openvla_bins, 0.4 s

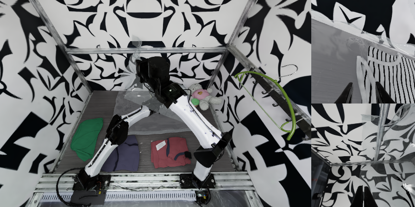R -83 -196 531, -52 -68 52, -8 65 76, 1. L 8 -34 945, 5 -33 94, 92 -35 -17, 34. Camera 801, 0 -63 -78

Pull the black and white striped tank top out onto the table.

128 128 128 128 128 128 0 147 131 132 128 128 130 97
